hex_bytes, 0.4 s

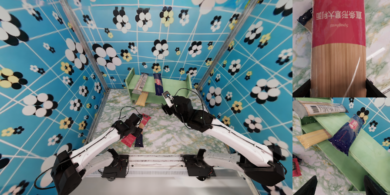R 139 465 350, -25 43 86, 82 -39 43, 77. L -84 685 241, 20 93 32, 84 0 -54, 73. Camera 794, -1 77 64, 100 1 0

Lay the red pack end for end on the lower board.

546729739967AA741A2EA8F17B379B5C77C9C326E9
